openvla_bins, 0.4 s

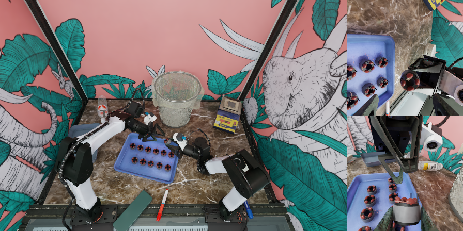R -22 143 859, -88 -28 38, 46 -70 55, 35. L -77 111 844, 76 45 48, 65 -42 -64, 70. Camera 900, 4 -63 -77

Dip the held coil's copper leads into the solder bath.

126 127 128 129 128 124 63 128 128 128 128 128 128 197
